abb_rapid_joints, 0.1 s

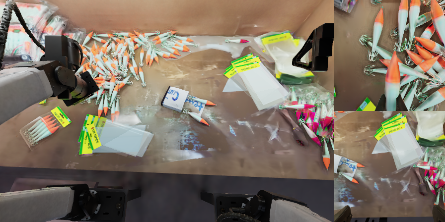R joints -12 77 97 -84 -5 -11, 273 -274 311, 45 -1 -89, 0 -100 1, 93. L joints 4 87 51 -30 -14 -29, 332 294 80, 38 26 -89, 59 -81 2, 12. Camera 56 -1 549, 42 4 -91, 4 -100 -2
T_ROB_R: MoveAbsJ [-11.7,76.9,97.2,-84.0,-5.0,-10.7], vmax, fine, tool0;
T_ROB_R: g_MoveTo 93.2;
T_ROB_L: MoveAbsJ [4.4,86.7,50.5,-29.5,-13.5,-29.3], vmax, fine, tool0;
T_ROB_L: g_MoveTo 12.3;

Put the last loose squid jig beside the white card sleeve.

T_ROB_L: MoveAbsJ [1.8,83.2,49.0,-26.9,-8.2,-17.4], vmax, fine, tool0;
T_ROB_L: g_MoveTo 8.1;
